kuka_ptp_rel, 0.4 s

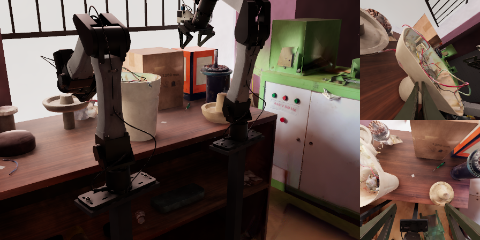R joints -13 77 99 -84 -5 -11, 275 -297 326, 47 -1 -88, -1 -100 1, 92. L joints -9 90 47 19 52 -32, 376 58 205, 44 -86 -25, -48 -46 75, 7. Camera -697 708 488, 68 -66 -32, -70 -72 0

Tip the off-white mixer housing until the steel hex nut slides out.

R: PTP_REL {A1 -2.69, A2 -1.23, A3 -9.57, A4 9.82, A5 -10.08, A6 5.71}
L: PTP_REL {A1 0.65, A2 6.05, A3 6.47, A4 -1.97, A5 5.25, A6 -4.19}
L: GRIP(7.7)
